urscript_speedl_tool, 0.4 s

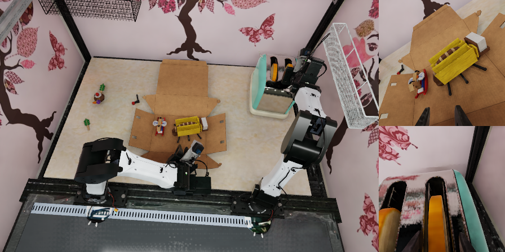R 454 708 680, 16 50 85, 98 0 -18, 38. L -12 796 355, 2 33 94, 82 53 -21, 27. Camera 915, 2 87 50, 100 -2 0

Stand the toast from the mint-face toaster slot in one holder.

speedl(in_tool([-0.001, -0.001, 0.000, 0.00, 0.00, 0.00]), a=5) # right
rq_move(177) # right
speedl(in_tool([0.000, 0.000, 0.000, 0.00, 0.00, 0.00]), a=5) # left
rq_move(181) # left
